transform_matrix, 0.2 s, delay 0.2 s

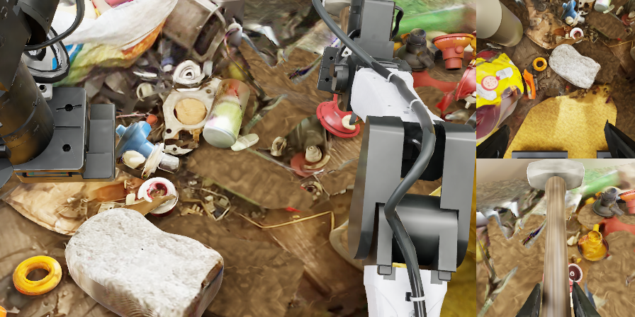R 681 -271 157, 83 -15 -53, -21 -98 -5, 30. L 276 113 348, 48 -1 -88, 0 -100 1, 92. Camera -125 -2 735, 72 -10 -69, -7 -100 6
right matrix: 0.514 -0.208 0.832 0.681 -0.156 -0.977 -0.148 -0.271 0.843 -0.053 -0.535 0.157; gripper: 0.030
left matrix: 0.876 -0.003 0.483 0.276 0.005 -1.000 -0.013 0.113 0.483 0.014 -0.876 0.348; gripper: 0.092

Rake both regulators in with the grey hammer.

right matrix: 0.517 -0.241 0.821 0.690 -0.153 -0.970 -0.188 -0.287 0.842 -0.029 -0.538 0.140; gripper: 0.000
left matrix: 0.875 -0.002 0.484 0.276 0.005 -1.000 -0.014 0.113 0.484 0.014 -0.875 0.348
